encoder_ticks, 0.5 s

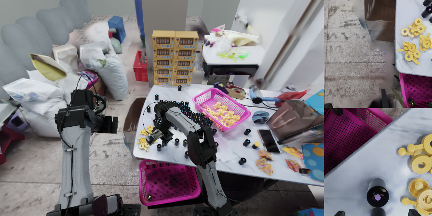R joints 32 131 117 -80 -19 -104, 335 45 88, -23 25 -94, 71 70 1, 63. L joints 14 76 99 -83 7 12, 276 276 318, 50 1 -87, 0 -100 0, 92. Camera -96 19 846, 68 2 -74, 3 -100 0
2410,3544,3384,1134,1826,867,63,2207,2916,3173,1102,2124,2184,92

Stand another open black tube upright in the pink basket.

2403,3585,3400,1143,1830,856,64,2207,2916,3173,1102,2124,2184,92
